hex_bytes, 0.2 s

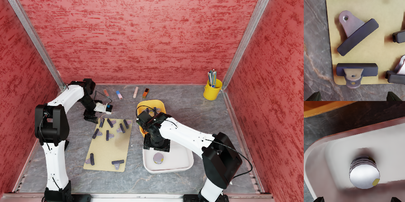R 27 779 345, 0 100 5, 99 0 -13, 65. L -303 820 553, 18 98 -2, -10 0 -100, 69. Camera 888, 0 77 63, 100 0 0

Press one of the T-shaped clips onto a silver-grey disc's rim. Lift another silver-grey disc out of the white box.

75F8428367DE8159724688008008008008008003AE
